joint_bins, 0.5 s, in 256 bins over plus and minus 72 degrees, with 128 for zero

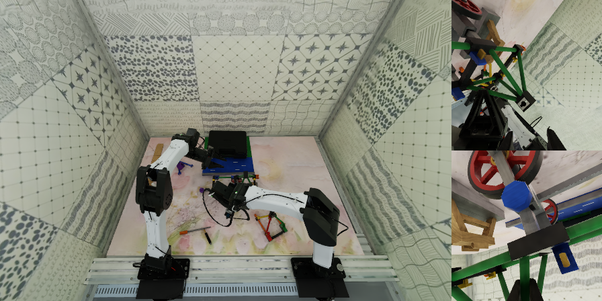R joints 62 109 82 -47 46 -97, 299 -8 131, 71 -18 -68, 40 90 17, 8. L joints -12 119 103 -65 68 -50, 383 68 211, -14 -92 -37, 61 -37 70, 29. Camera -99 53 877, 64 0 -77, -1 -100 -1

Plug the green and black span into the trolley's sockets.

128 129 124 133 128 128 0 128 128 128 128 128 128 81
